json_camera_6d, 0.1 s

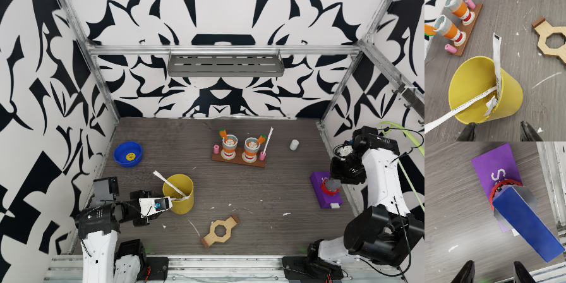R 451 135 796, 5 50 86, 93 28 -22, 35. L -166 201 715, 61 4 79, 18 96 -20, 39. Camera 883, 1 -64 -77
{"right": {"position": [0.451, 0.135, 0.796], "rotation": [0.351, -0.817, 0.457, 0.935, 0.279, -0.219], "gripper": 0.035}, "left": {"position": [-0.166, 0.201, 0.715], "rotation": [0.770, -0.266, -0.580, 0.184, 0.963, -0.197], "gripper": 0.039}}

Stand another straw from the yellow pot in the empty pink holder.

{"right": {"position": [0.451, 0.135, 0.796], "rotation": [0.351, -0.817, 0.458, 0.935, 0.279, -0.219], "gripper": 0.036}, "left": {"position": [-0.157, 0.191, 0.728], "rotation": [0.755, -0.296, -0.585, 0.233, 0.955, -0.183], "gripper": 0.039}}
